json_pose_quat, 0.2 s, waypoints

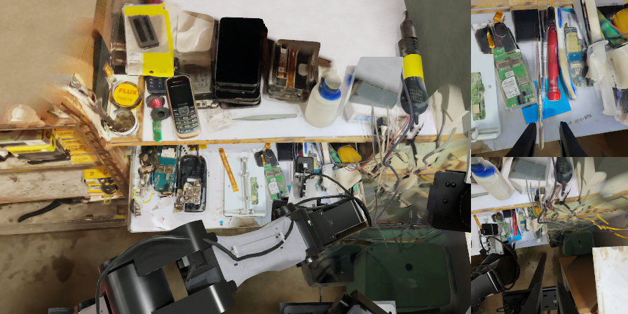R 181 -305 336, 41 -5 -91, -13 -99 0, 16. L 223 -153 45, 47 -11 -88, -11 -99 6, 26. Camera 58 -25 877, 31 -1 -95, -2 -100 0
{"right": {"position": [0.181, -0.305, 0.336], "rotation": [0.013, 0.975, -0.065, 0.210], "gripper": 0.016}, "left": {"position": [0.223, -0.153, 0.045], "rotation": [0.043, 0.967, -0.046, 0.245], "gripper": 0.026}}

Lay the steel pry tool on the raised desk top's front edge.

{"right": {"rotation": [0.012, 0.976, -0.064, 0.210]}, "left": {"position": [0.223, -0.151, 0.039], "rotation": [0.038, 0.966, -0.045, 0.250]}}
